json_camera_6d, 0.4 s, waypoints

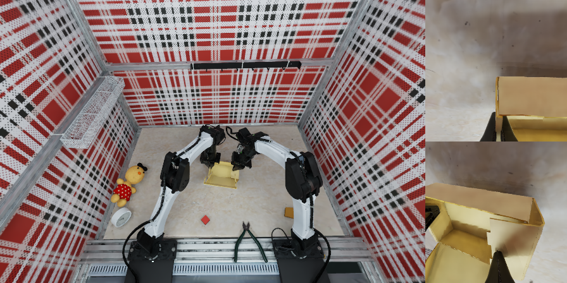R 113 141 904, -40 64 66, 91 36 20, 0. L -12 138 948, 0 72 70, 99 12 -11, 6. Camera 884, -2 -64 -77
{"right": {"position": [0.113, 0.141, 0.904], "rotation": [0.109, -0.681, 0.724, 0.912, 0.359, 0.200], "gripper": 0.000}, "left": {"position": [-0.012, 0.138, 0.948], "rotation": [0.163, -0.686, 0.709, 0.987, 0.117, -0.113], "gripper": 0.006}}

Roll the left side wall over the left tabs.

{"right": {"position": [0.117, 0.142, 0.914], "rotation": [0.138, -0.694, 0.706, 0.946, 0.303, 0.113], "gripper": 0.000}, "left": {"position": [-0.010, 0.139, 0.947], "rotation": [0.162, -0.684, 0.711, 0.987, 0.111, -0.118], "gripper": 0.000}}
